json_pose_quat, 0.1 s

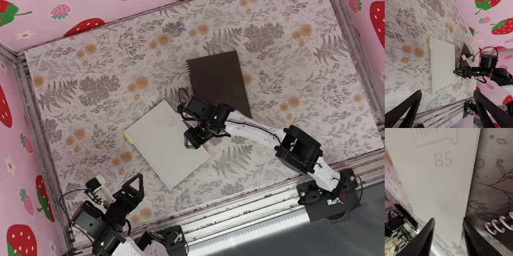R 285 80 26, -20 48 -86, 29 -80 -52, 51. L 206 299 174, 61 -51 -61, 21 -64 74, 96. Camera 178 118 1422, 11 -4 -99, -31 -95 0
{"right": {"position": [0.285, 0.080, 0.026], "rotation": [0.262, -0.948, -0.170, 0.056], "gripper": 0.051}, "left": {"position": [0.206, 0.299, 0.174], "rotation": [0.360, 0.868, 0.229, 0.255], "gripper": 0.096}}

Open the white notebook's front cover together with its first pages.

{"right": {"position": [0.283, 0.085, 0.039], "rotation": [0.365, -0.912, -0.169, 0.075], "gripper": 0.050}}
